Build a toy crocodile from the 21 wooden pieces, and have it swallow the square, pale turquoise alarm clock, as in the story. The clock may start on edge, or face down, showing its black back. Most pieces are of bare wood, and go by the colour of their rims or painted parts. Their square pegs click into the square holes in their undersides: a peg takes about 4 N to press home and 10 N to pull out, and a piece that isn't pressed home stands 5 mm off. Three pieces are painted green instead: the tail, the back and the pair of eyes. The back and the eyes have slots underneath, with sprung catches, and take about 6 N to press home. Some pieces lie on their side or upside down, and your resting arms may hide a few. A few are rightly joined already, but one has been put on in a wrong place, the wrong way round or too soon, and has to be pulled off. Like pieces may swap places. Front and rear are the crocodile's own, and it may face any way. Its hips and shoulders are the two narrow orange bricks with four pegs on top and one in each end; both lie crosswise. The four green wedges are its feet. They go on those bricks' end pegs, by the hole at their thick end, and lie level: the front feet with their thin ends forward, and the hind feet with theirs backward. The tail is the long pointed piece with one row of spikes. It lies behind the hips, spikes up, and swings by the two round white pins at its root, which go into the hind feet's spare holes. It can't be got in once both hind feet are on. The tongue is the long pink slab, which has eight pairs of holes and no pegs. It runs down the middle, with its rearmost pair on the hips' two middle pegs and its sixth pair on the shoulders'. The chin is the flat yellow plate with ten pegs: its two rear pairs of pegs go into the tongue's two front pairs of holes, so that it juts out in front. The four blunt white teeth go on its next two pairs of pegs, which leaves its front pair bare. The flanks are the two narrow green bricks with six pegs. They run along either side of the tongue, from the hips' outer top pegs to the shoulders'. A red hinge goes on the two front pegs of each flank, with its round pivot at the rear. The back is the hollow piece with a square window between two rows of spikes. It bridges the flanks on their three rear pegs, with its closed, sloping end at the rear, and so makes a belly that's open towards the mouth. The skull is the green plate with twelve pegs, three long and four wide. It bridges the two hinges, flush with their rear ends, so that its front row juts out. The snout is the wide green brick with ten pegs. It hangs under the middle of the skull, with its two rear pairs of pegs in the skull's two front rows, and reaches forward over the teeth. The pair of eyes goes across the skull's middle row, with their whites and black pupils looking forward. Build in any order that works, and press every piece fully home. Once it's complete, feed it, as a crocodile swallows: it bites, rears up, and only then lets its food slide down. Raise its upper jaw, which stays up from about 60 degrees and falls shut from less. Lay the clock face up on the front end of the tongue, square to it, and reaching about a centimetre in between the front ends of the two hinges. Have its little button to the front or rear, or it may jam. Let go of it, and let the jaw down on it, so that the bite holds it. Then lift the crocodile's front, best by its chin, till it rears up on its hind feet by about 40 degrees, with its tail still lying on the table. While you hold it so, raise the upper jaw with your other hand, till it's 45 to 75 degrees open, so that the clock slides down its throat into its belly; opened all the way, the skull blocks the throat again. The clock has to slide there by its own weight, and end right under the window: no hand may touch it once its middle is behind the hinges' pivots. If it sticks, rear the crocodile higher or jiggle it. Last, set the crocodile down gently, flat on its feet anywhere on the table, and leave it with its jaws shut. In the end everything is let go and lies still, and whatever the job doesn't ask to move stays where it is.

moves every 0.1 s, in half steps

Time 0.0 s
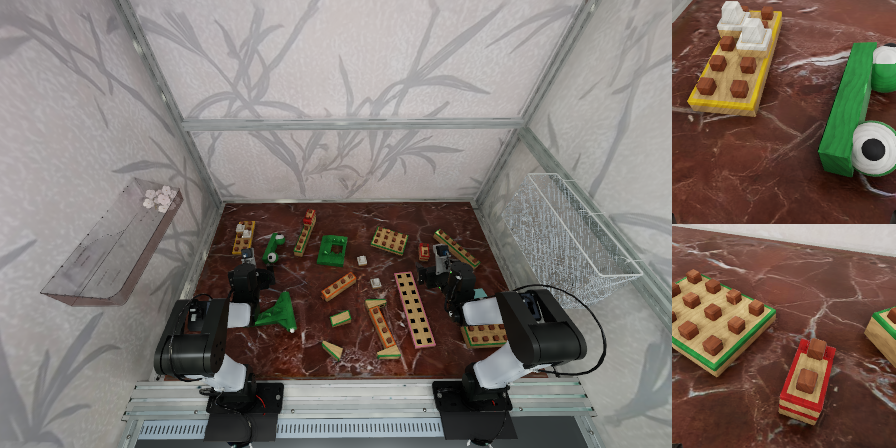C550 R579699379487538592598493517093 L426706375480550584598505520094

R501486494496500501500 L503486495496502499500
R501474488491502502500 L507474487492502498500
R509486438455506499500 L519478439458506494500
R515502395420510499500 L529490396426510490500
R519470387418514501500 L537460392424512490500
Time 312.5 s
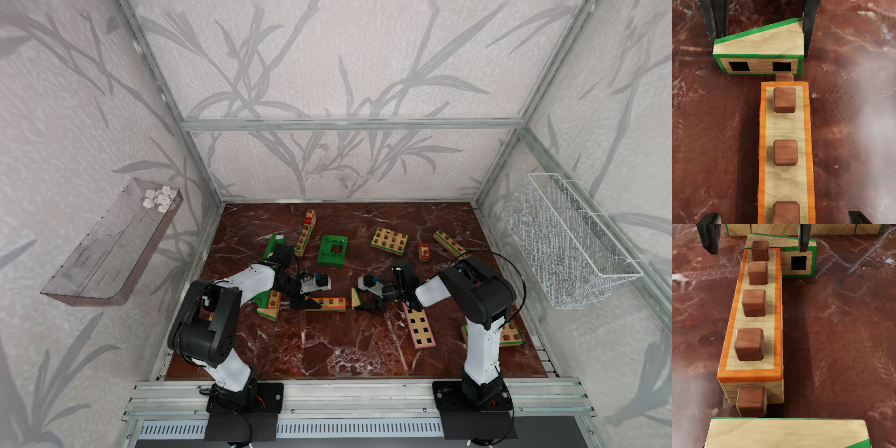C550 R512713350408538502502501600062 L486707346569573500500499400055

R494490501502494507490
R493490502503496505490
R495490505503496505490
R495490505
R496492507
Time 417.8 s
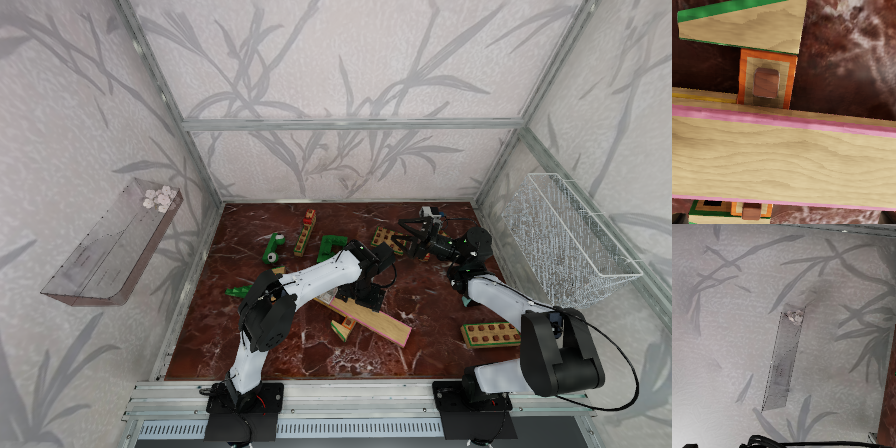C550 R539643369408489538493599513080 L516699337506600495592493462084

L537498476505612489500
L535500476505612489500
L535502476505612489500
L538502478505612489500
L540502479505612487500
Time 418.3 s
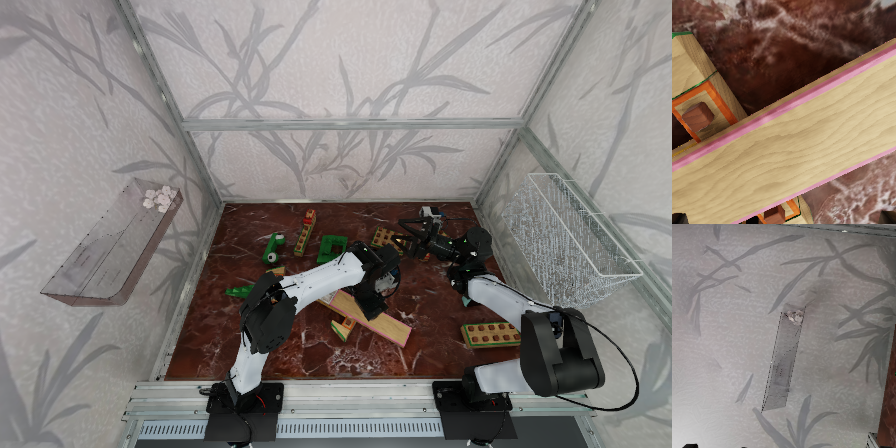C550 R539643369408489538493599513080 L520696335508600496546493411084

L539504476505612489500
L537508474505612489500
L539508475505610489500
L539508475505610487500
L543508477505604487500
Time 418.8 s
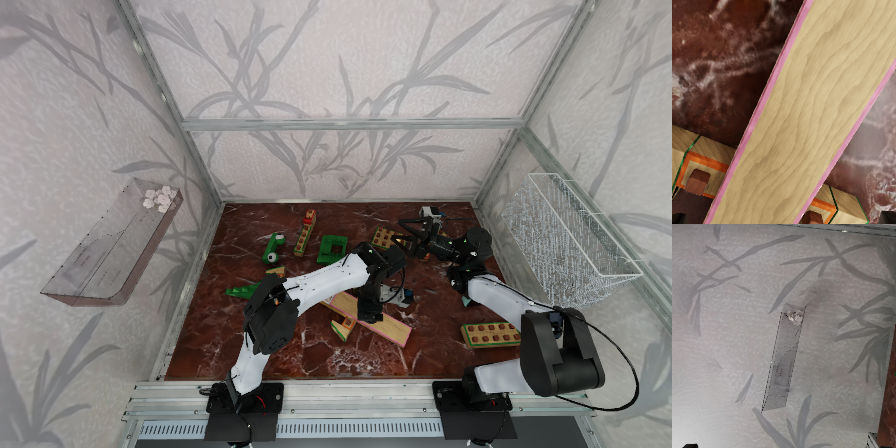C550 R539643369408489538493599513080 L524695333510599496485498401084

L543510477506598485500
L544520480503576486500
L542530481499556487500
L533536481496532493500
L523540481493516496500
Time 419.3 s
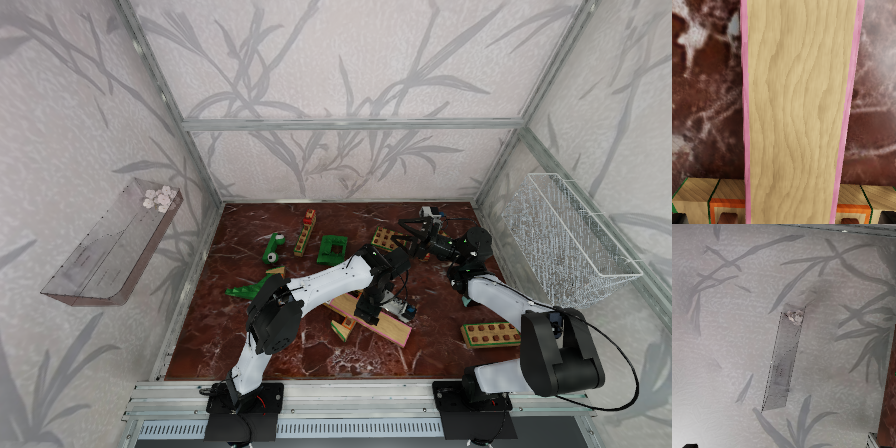C550 R539643369408489538493599513080 L527697332512599496452503412084

L517536480490508498500
L515530479490506498500
L519524482490506498500
L519522482490506498500
L517522481490506498500
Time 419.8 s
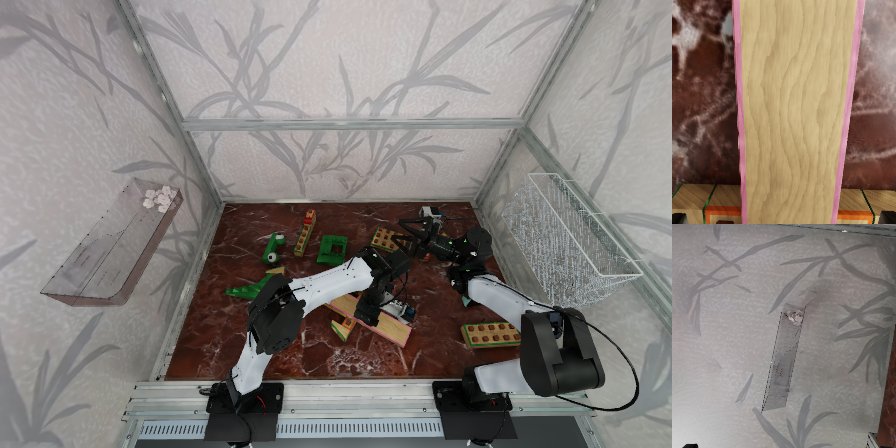C550 R539643369408489538493599513080 L527699331512599495452502413084

L519520482490506498500
L516516483493506496500
L513508489497506497500
L507502496
hold
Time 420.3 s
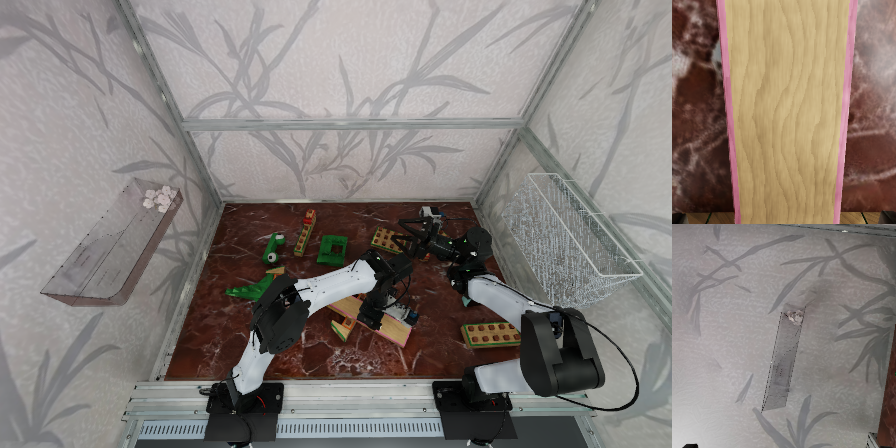C550 R539643369408489538493599513080 L530701329514599492449500414084

hold
hold
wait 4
L505510503500498498500
L512520509503500495500
L513534507503500495500
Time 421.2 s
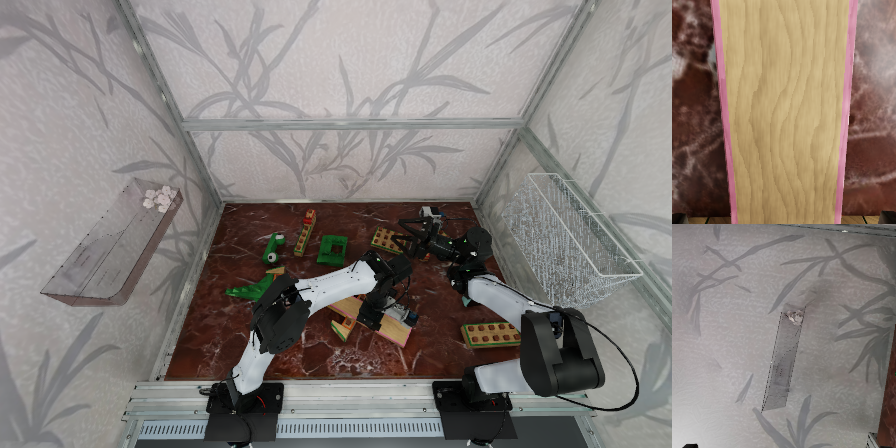C550 R539643369408489538493599513080 L530703329514599492449500414084

L513544505
L510546502
L508542500500500498500
L505530497500500500500
L503522497500500500500
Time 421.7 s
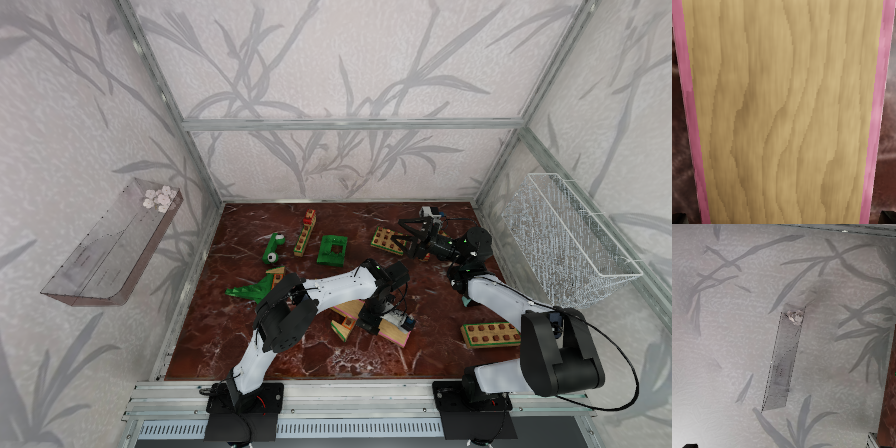C550 R539643369408489538493599513080 L529711329513599492448500414084

L501512496
L503506497
L504500499
L504498499
hold
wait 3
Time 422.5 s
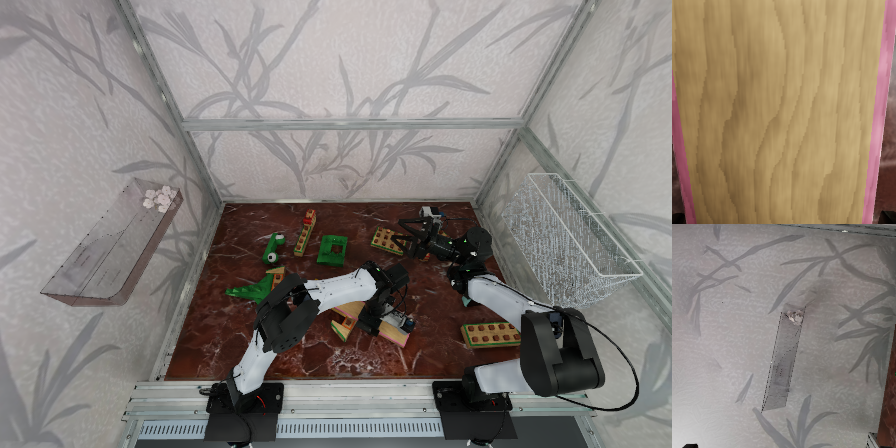C550 R539643369408489538493599513080 L529712328513599492448500415084

L502500500500498500460
L502500500500498500460
L502500500500498500460
L501500502500498500460
L501498502500500500460
